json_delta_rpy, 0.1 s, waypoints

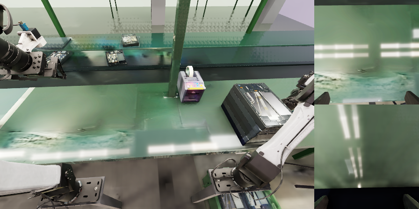R 262 -570 26, -1 43 -90, -100 0 1, 95. L 286 351 316, 48 -2 -88, -2 -100 1, 95. Camera -89 15 580, 66 -5 -75, -7 -100 1

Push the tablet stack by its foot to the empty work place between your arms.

{"right": {"position": {"x": -10.0, "y": 51.1, "z": -3.4}, "rotation": {"roll": 7.7, "pitch": 3.7, "yaw": 0.5}}, "left": {"position": {"x": -0.1, "y": 0.0, "z": 0.0}}}
